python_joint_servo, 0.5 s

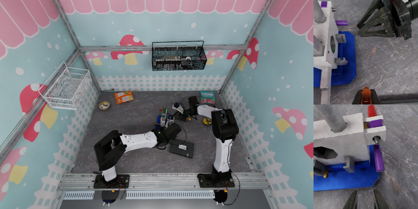R joints 11 121 79 -23 -51 -50, 420 -91 50, 11 81 -58, 96 -23 -14, 23. L joints -61 101 65 -12 -27 -36, 286 -52 102, 68 -29 -67, -30 -95 11, 11. Camera -125 46 876, 63 -1 -78, -1 -100 0
right.servo_j([0.190, 2.117, 1.379, -0.406, -0.884, -0.869])
right.gripper.move(0.023)
left.servo_j([-1.068, 1.765, 1.126, -0.210, -0.470, -0.623])
left.gripper.move(0.011)

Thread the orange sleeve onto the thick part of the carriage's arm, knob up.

right.servo_j([0.198, 2.105, 1.415, -0.696, -0.908, -0.781])
left.servo_j([-0.950, 1.437, 0.794, -0.088, -0.104, -0.412])
left.gripper.move(0.000)
